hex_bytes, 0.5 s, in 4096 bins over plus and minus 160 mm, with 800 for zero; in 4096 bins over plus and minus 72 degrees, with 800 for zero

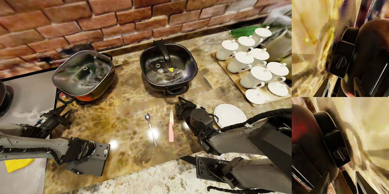R 149 515 219, -25 37 89, -22 87 -43, 45. L -481 514 192, 22 34 91, -14 -92 38, 40. Camera 567, -5 90 44, 100 6 0

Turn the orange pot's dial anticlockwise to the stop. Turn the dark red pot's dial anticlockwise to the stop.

7F17F37FE8057F88048328008008008008008008E8
